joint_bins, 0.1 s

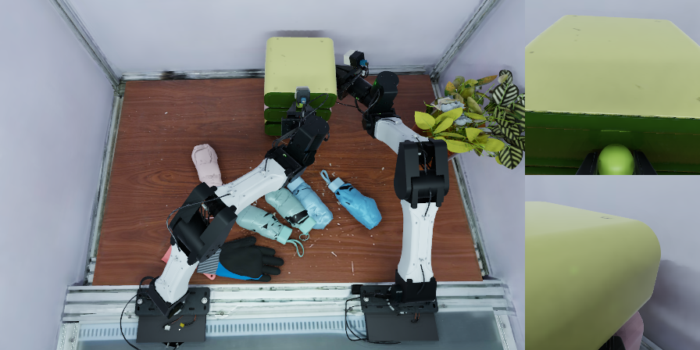R joints 4 144 103 40 -39 -3, 654 -160 153, 74 67 -4, 67 -74 4, 0. L joints -46 127 96 9 -42 -17, 497 -51 190, 96 -3 -27, -3 -100 3, 23. Camera 15 45 927, 35 1 -93, -1 -100 -2

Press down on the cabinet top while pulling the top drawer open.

126 127 128 125 125 128 0 128 128 128 129 128 128 37
